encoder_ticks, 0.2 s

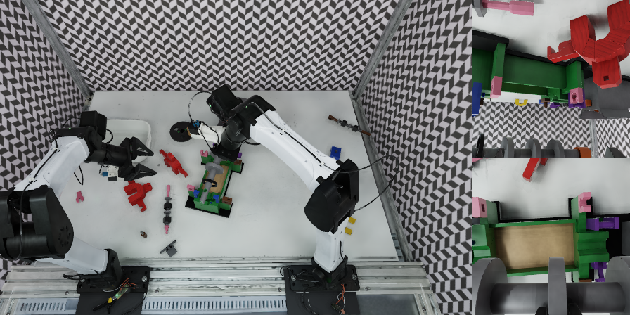R joints 40 109 109 -70 -6 -32, 318 -8 195, 18 30 -94, 95 -29 8, 10. L joints 5 89 66 -56 45 -104, 310 212 148, 19 -70 -69, 97 25 1, 66. Camera -119 -39 880, 52 -1 -85, -1 -100 1
2509,3287,3288,1255,1977,1683,10,2102,3059,2800,1411,2560,859,66

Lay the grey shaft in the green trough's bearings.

2523,3331,3290,1257,1948,1684,0,2102,3059,2800,1411,2560,859,66
